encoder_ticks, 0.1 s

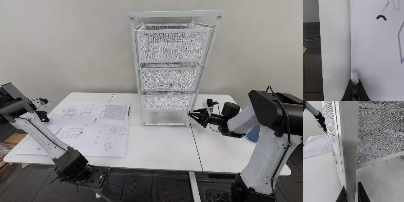R joints -3 113 37 57 -77 -16, 356 -162 114, 26 96 -7, 96 -27 -5, 16. L joints 67 137 109 -50 18 60, 243 755 20, 37 6 -93, 10 -99 -3, 8. Camera -117 -25 582, 75 14 -64, 17 -99 -2
2014,3330,2469,2697,1173,1868,16,2816,3601,3284,1476,2257,2726,8

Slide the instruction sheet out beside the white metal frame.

2013,3390,2452,2782,1167,1855,0,2822,3617,3311,1444,2288,2740,0
